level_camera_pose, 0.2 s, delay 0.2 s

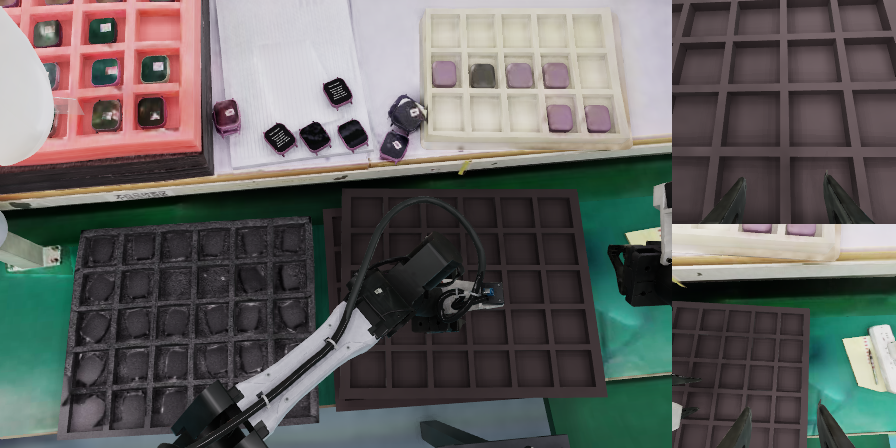R 383 635 161, -1 81 59, 100 -3 5, 44. L 199 840 124, 67 75 1, -1 2 -100, 53. Camera 949, 0 95 30, 100 0 0
R596659290499581559600497505044 L550710281567575501499502400053

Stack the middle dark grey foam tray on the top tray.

R595662290495583556600500509043 L550713281565576501500501400054
